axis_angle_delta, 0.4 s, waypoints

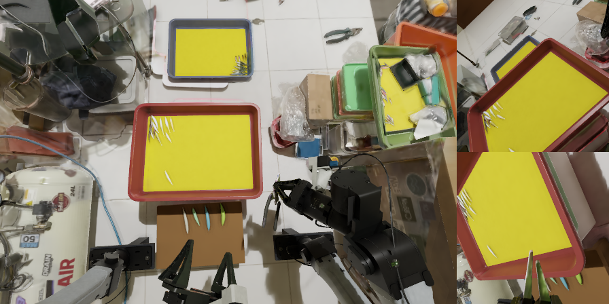R 207 -183 402, 39 52 -76, -41 -64 -65, 22. L 92 -4 501, 88 -29 -38, -45 -73 -51, 92. Camera 218 -35 912, 17 -4 -98, -5 -100 3

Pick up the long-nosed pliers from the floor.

right position: -0.6 1.4 4.5; rotation: 0.57 0.17 -0.80 10.7; gripper: 1.6
left position: -2.1 -5.4 -0.7; rotation: 0.40 -0.79 -0.47 12.6
